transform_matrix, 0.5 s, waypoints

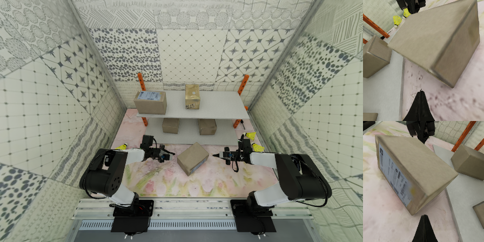R 259 -152 78, 18 92 -35, 94 -5 35, 0. L 273 109 74, 11 -91 -40, -83 14 -54, 0. Camera -36 57 783, 63 0 -77, 0 -100 0
right matrix: -0.306 0.935 0.179 0.259 0.386 -0.050 0.921 -0.152 0.870 0.351 -0.346 0.078; gripper: 0.000
left matrix: -0.543 -0.832 0.110 0.273 -0.394 0.137 -0.909 0.109 0.742 -0.537 -0.402 0.074; gripper: 0.000

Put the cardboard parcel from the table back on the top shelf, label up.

right matrix: -0.675 0.710 0.201 0.286 0.368 0.088 0.926 -0.155 0.639 0.699 -0.321 0.069; gripper: 0.001
left matrix: -0.788 -0.605 0.115 0.220 -0.318 0.238 -0.918 0.114 0.528 -0.760 -0.380 0.069
